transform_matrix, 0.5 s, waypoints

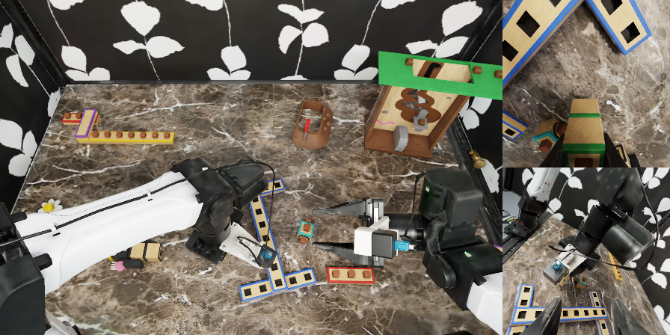R 195 -103 215, 9 99 -14, 88 -1 48, 49. L 215 75 79, 2 2 -100, -89 45 -1, 31. Camera 1 5 712, 53 1 -85, 0 -100 -1
right matrix: -0.475 0.875 0.090 0.195 0.162 -0.013 0.987 -0.103 0.865 0.483 -0.136 0.215; gripper: 0.049
left matrix: -0.453 -0.891 0.024 0.215 -0.891 0.453 0.017 0.075 -0.026 -0.014 -1.000 0.079; gripper: 0.031

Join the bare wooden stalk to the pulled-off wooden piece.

right matrix: -0.474 0.876 0.090 0.195 0.163 -0.013 0.987 -0.103 0.865 0.482 -0.136 0.215
left matrix: -0.455 -0.890 0.017 0.213 -0.890 0.455 0.009 0.076 -0.015 -0.011 -1.000 0.067; gripper: 0.000
